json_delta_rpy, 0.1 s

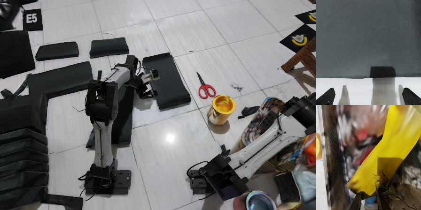R 121 -392 261, 23 -22 -95, -67 -74 1, 24. L 457 55 41, 14 -54 -83, -95 -30 3, 95. Camera -121 9 876, 50 0 -87, -1 -100 0

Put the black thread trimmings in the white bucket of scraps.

{"right": {"position": {"x": -0.7, "y": 0.3, "z": -3.9}, "rotation": {"roll": 0.5, "pitch": 0.7, "yaw": 0.0}, "grip": 0.25}}
